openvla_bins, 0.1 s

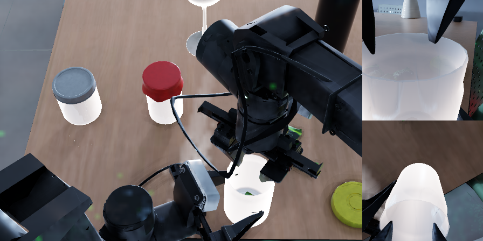R 98 66 665, 5 57 82, 79 48 -38, 36. L 92 112 720, 92 -32 23, 39 74 -55, 71. Camera 705, -5 -58 -81

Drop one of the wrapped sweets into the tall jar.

129 127 128 128 127 127 107 128 128 128 128 128 128 87
